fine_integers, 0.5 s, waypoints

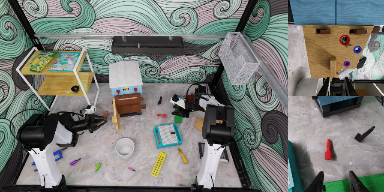R 454 -241 72, 25 71 -65, 96 -27 7, 42. L 343 151 134, 28 -96 1, -1 1 100, 24. Camera -124 -68 885, 65 1 -76, 1 -100 0
45444,-24057,7151,-19782,-15394,-9660,4200,34330,15084,13377,15525,2140,2235,2409

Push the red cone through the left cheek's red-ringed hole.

44283,-23294,5067,-18993,-14859,-9430,4294,34336,15084,13366,15524,2152,2227,2411
